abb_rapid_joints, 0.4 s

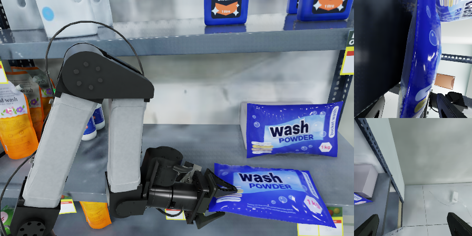R joints -65 92 95 -59 -49 -48, 271 -597 318, 84 -2 -54, -3 -100 -1, 92. L joints -60 121 19 80 10 -85, 166 -41 19, 30 -88 -36, 10 -35 93, 70. Camera -242 -2 440, 88 14 -45, 13 -99 -6
T_ROB_R: MoveAbsJ [-65.2,92.0,95.3,-59.4,-49.2,-47.7], vmax, fine, tool0;
T_ROB_R: g_MoveTo 92.2;
T_ROB_L: MoveAbsJ [-60.2,120.5,19.2,79.7,10.1,-85.2], vmax, fine, tool0;
T_ROB_L: g_MoveTo 69.8;

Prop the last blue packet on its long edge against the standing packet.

T_ROB_L: MoveAbsJ [-60.2,120.3,19.2,79.6,10.1,-85.2], vmax, fine, tool0;
T_ROB_L: g_MoveTo 66.9;
